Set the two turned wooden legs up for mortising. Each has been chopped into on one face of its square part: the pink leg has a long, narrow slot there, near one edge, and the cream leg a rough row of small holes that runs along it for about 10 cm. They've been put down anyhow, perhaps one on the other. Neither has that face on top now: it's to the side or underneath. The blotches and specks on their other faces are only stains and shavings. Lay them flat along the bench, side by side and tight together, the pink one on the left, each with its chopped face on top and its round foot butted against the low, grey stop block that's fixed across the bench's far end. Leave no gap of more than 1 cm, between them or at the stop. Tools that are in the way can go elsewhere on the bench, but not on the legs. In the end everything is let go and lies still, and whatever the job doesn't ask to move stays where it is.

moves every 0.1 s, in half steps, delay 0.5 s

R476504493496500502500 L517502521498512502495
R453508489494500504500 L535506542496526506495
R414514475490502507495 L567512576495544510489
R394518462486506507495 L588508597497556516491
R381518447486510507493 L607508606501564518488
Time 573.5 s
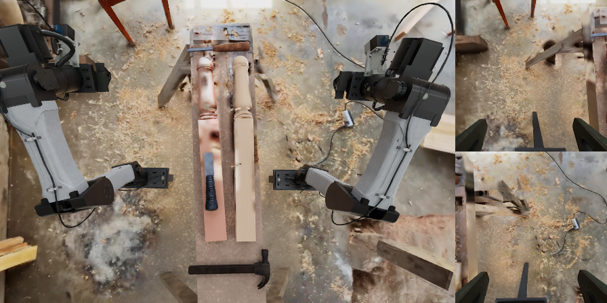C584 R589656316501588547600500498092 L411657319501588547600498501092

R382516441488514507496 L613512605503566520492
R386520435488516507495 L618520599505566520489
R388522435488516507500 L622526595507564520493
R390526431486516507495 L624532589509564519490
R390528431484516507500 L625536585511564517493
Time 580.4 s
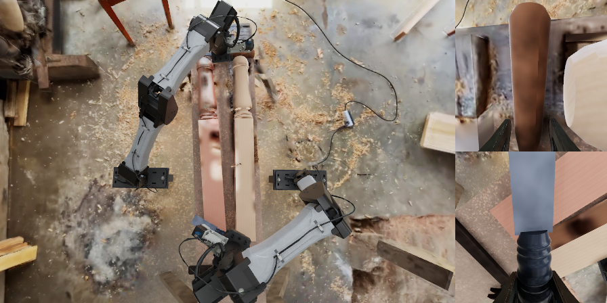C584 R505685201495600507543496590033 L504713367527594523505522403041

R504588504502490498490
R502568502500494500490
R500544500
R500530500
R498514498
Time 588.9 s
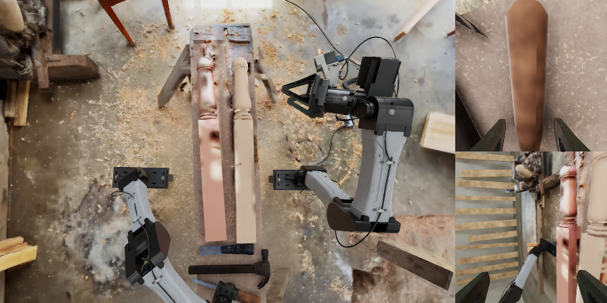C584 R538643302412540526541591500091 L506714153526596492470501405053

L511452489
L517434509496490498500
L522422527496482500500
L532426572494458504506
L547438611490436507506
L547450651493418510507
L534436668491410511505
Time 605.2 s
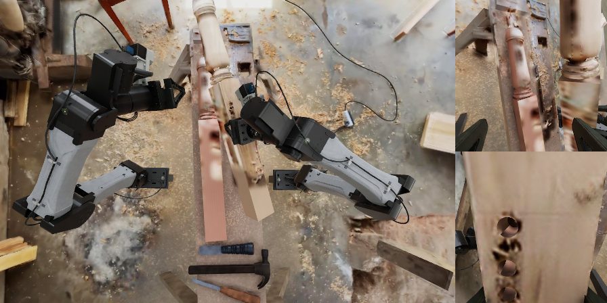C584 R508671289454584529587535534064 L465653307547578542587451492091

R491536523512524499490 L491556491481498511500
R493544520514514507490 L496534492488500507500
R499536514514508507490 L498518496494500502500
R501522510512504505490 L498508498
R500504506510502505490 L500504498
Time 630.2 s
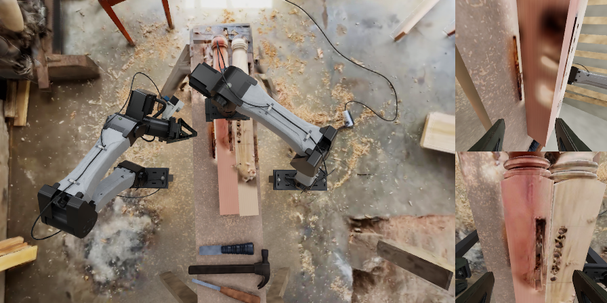C584 R503685301500600504600499505082 L475698285583554489555416502054

hold
hold
hold
hold
hold
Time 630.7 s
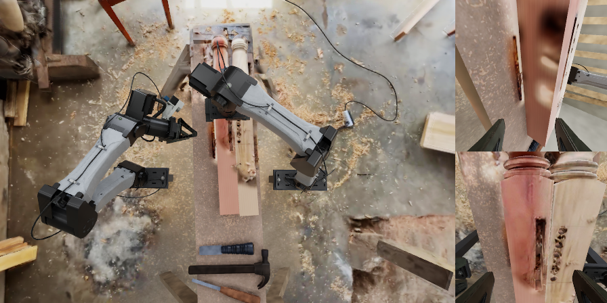C584 R503685301500600504600499505082 L475698285583554490555416502054

done
